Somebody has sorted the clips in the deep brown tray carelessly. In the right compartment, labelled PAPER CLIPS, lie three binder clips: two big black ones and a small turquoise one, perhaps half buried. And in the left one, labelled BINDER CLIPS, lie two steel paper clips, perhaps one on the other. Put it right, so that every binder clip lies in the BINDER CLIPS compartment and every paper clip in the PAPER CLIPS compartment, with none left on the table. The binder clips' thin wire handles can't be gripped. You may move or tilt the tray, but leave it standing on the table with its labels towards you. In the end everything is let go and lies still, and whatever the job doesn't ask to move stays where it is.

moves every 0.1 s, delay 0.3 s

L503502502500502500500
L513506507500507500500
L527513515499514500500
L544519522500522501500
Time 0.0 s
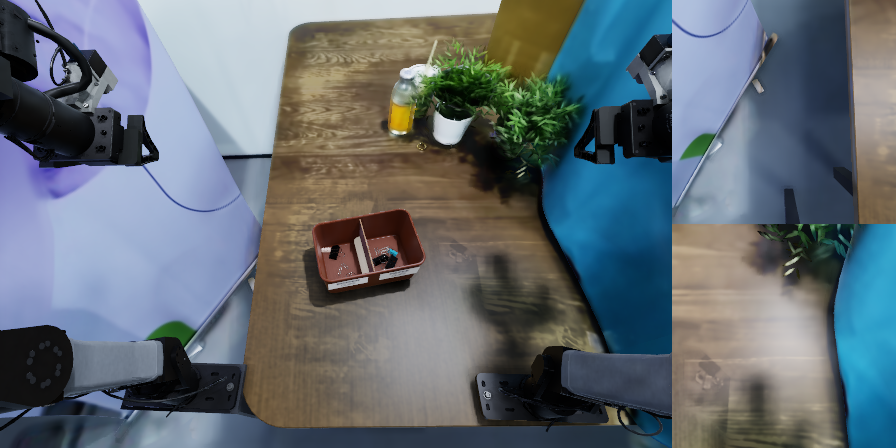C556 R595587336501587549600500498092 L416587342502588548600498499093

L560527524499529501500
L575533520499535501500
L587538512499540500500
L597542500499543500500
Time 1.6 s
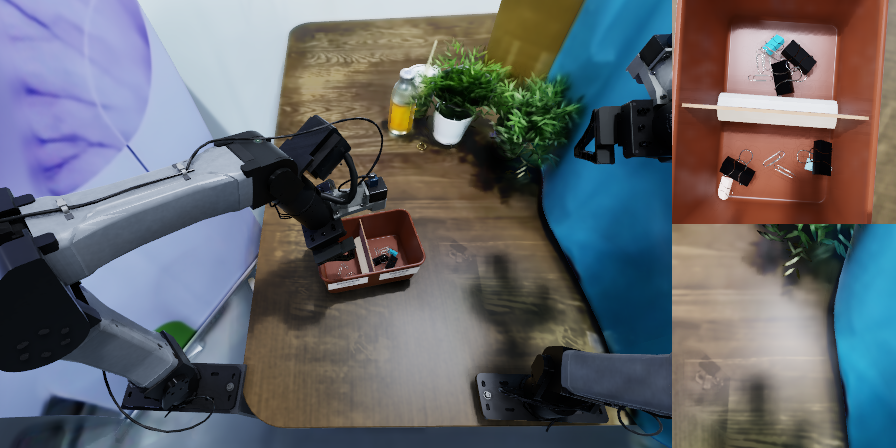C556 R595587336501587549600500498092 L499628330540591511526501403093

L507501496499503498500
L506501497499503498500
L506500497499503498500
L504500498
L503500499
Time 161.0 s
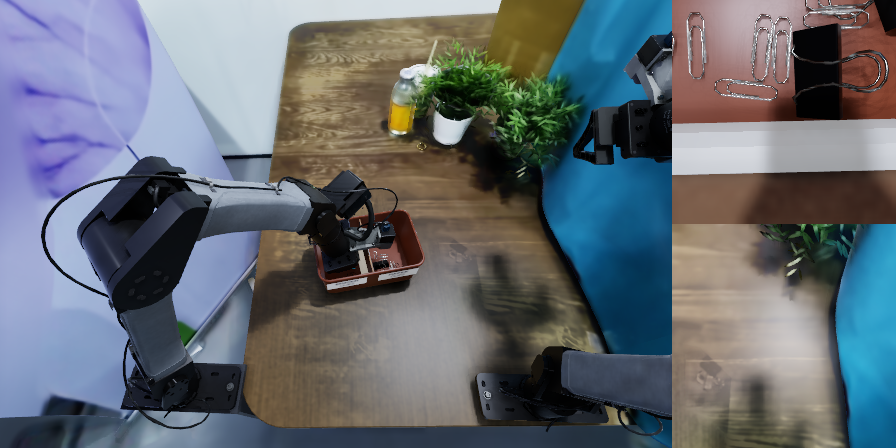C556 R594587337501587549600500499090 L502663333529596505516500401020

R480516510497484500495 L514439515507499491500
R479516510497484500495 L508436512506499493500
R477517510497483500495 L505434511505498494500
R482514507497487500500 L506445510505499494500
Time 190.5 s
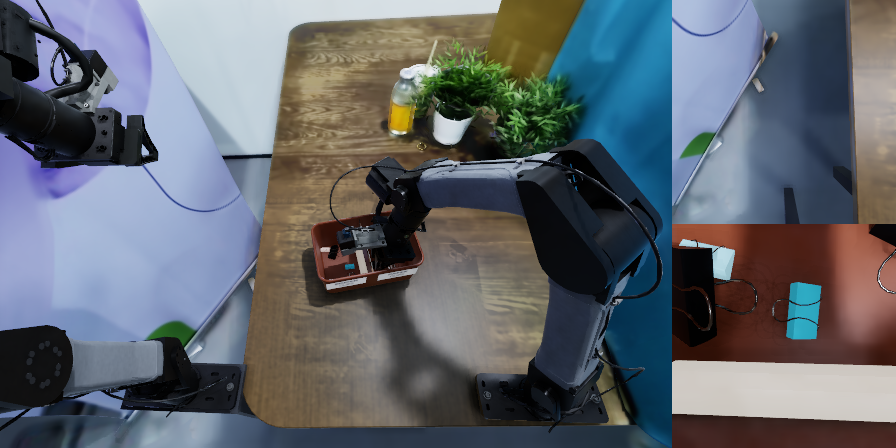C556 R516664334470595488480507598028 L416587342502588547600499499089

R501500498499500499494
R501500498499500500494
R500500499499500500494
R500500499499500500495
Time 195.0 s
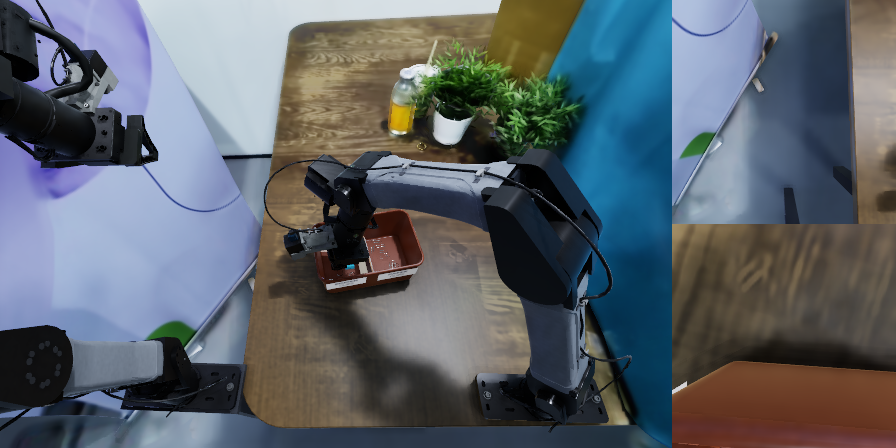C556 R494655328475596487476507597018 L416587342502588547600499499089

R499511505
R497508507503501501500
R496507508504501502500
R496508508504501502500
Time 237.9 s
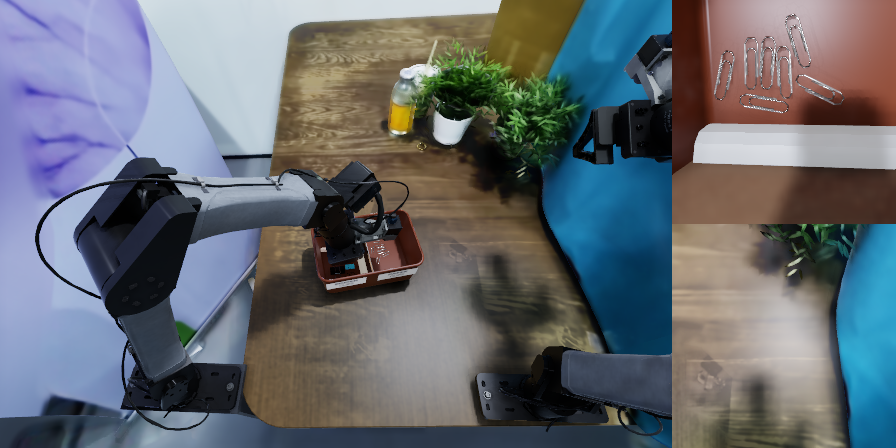C556 R594587337501587549600500498091 L503657337523596515518511402018

L493511502500500504500
L493511502500500504514
L493511502500500504509
L493511502500500504500
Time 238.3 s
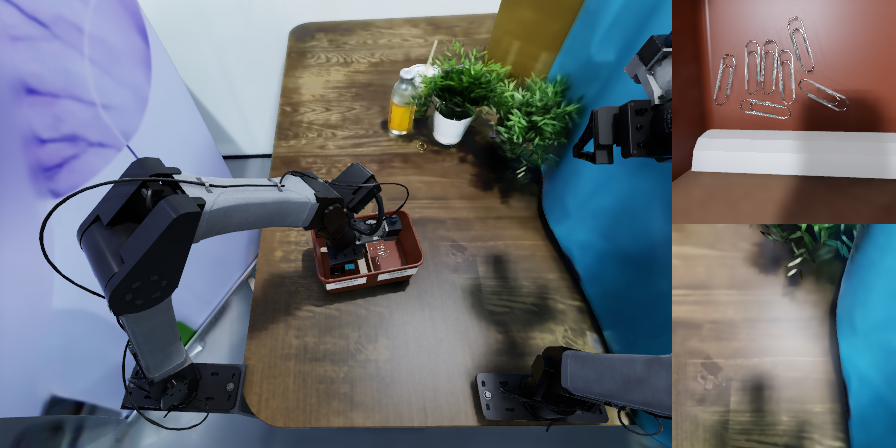C556 R594587337501587549600500498091 L503658337523596515518511402018

L493511501500500504500
L493510501500500504500
L495507502500500503500
L497503502
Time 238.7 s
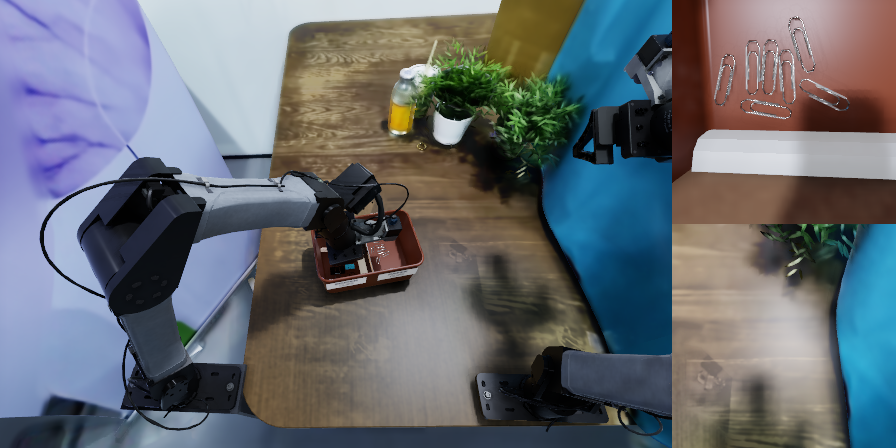C556 R594587337501587549600500498091 L503659337523596515518511402027

L498501502
hold
hold
hold
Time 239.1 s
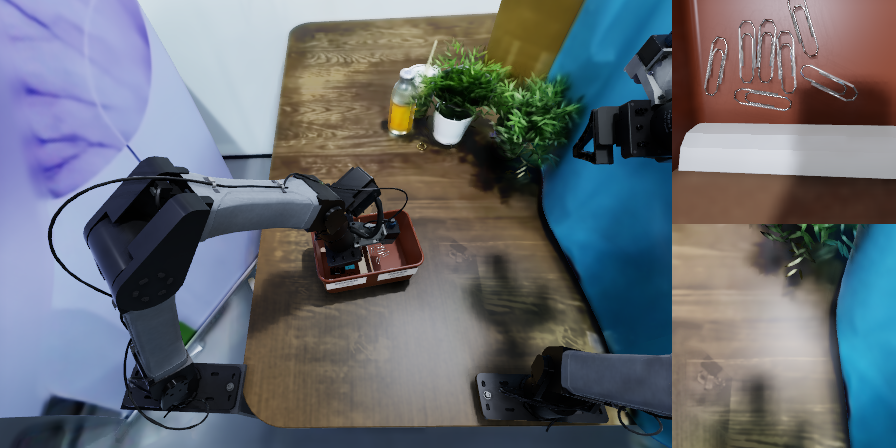C556 R594587337501587549600500498091 L502661338520597515517512402027

hold
L503493502501500499500
L506487505502500497500
L510470508504500495500
L513453511505500494500
L511432511505500492506
L508415510506500490506
L508430509506500490527
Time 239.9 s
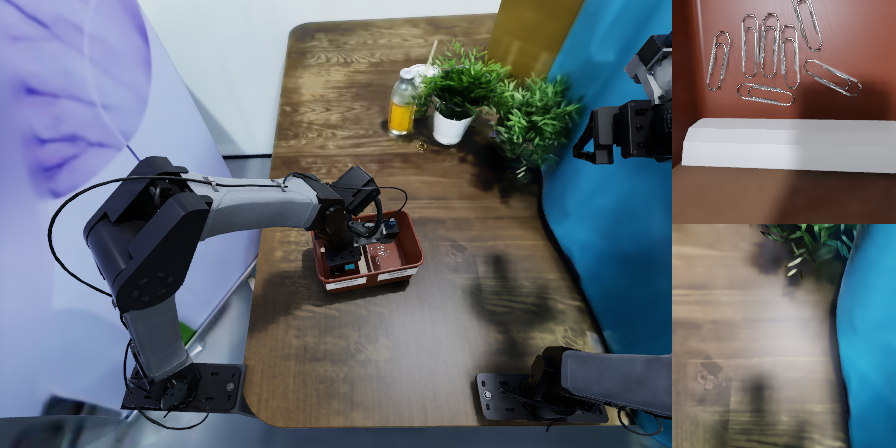C556 R594587337501587549600500498091 L501660338519597514517511402027

L501434500503500487524
L490438488497500487511
L488438483495500484525
L495438483495501479525
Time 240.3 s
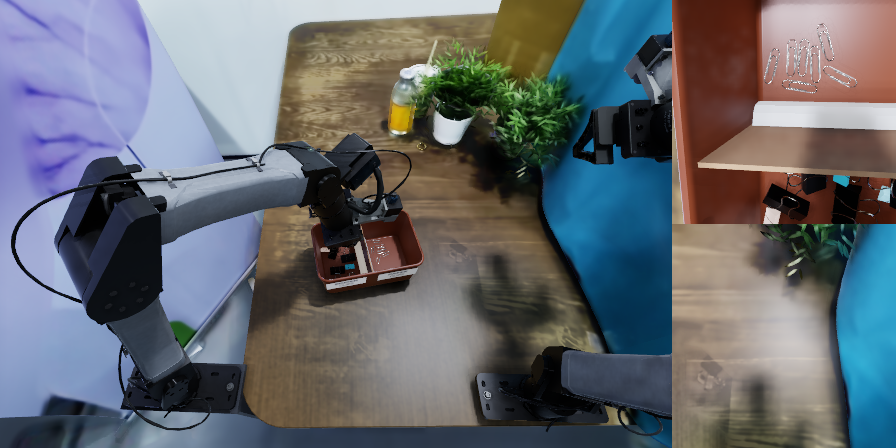C556 R594587337501587549600500498091 L501643340522596517519513403051

L503450484496503480522
L507463484495504484512
L508475486496504489506
L506480490498503492500
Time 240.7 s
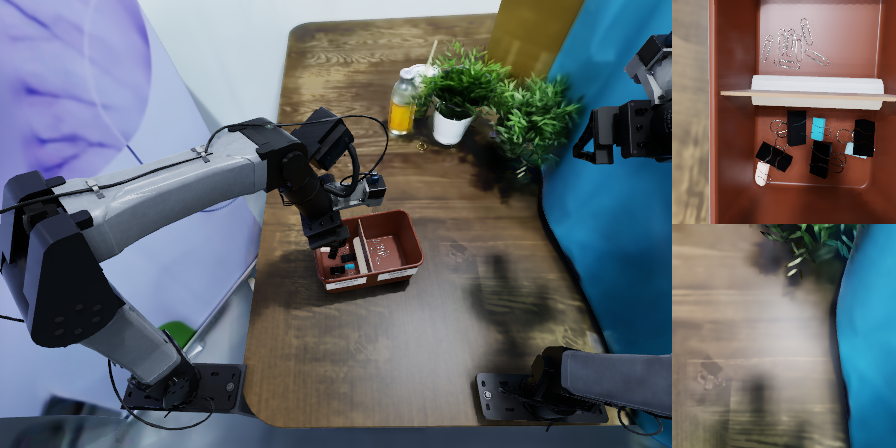C556 R594587337501587549600500498091 L495629336532594513522506403083

L505481493500502493500
L504481495500502494500
L503482495501502494500
L503482496501502495500
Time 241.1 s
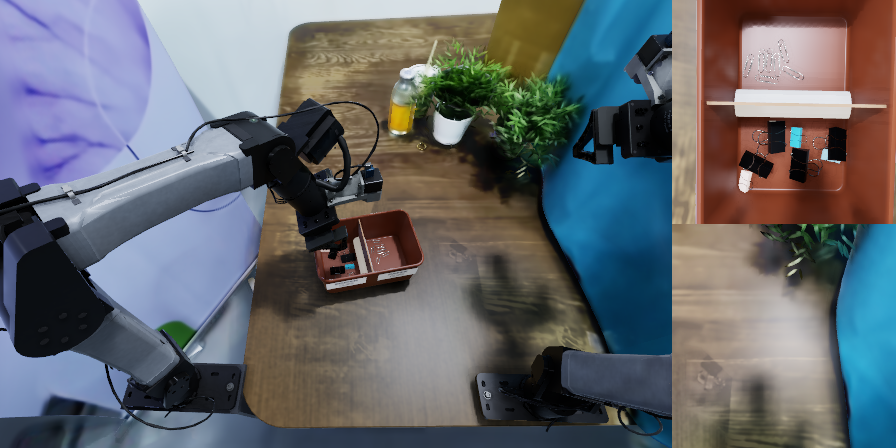C556 R594587337501587549600500498091 L496626334539592509521501402092

L503483497501501495500
L503488499501501497500
L503493500
L501497501
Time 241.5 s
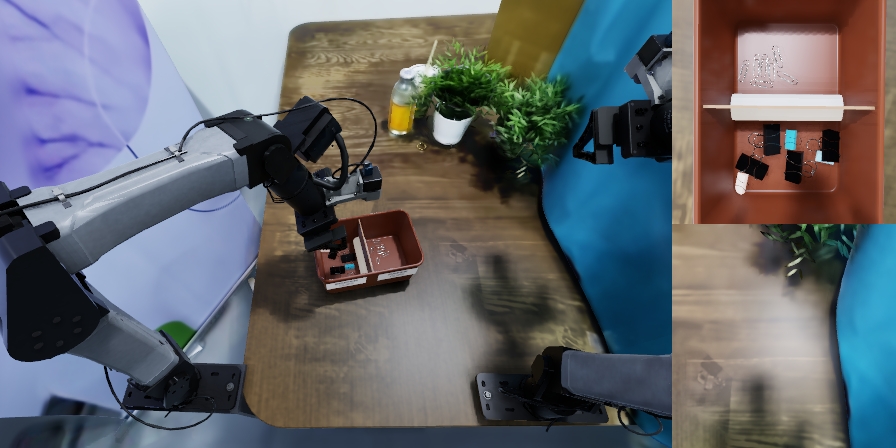C556 R594587337501587549600500498091 L497624333541591508520500402092

hold
hold
hold
hold
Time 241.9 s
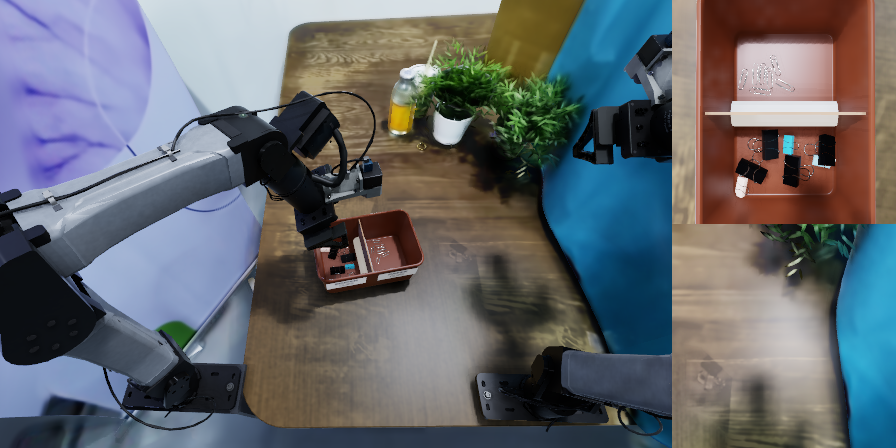C556 R594587337501587549600500498091 L497622333543590508519500402092

hold
hold
hold
hold
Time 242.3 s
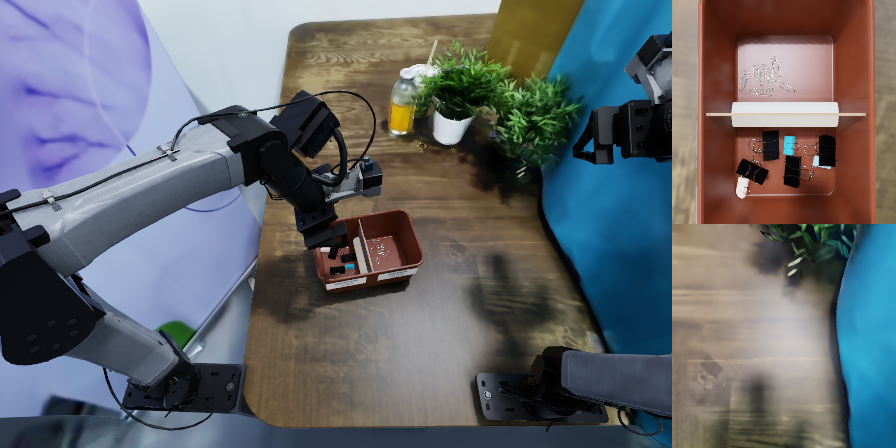C556 R594587337501587549600500498091 L497622333543590508519500402092

hold
hold
hold
hold
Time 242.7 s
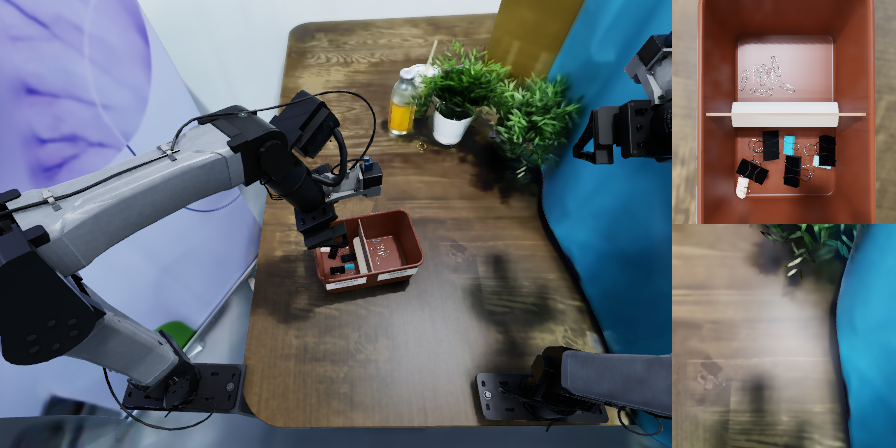C556 R594587337501587549600500498091 L497622333543590508519500402092

done
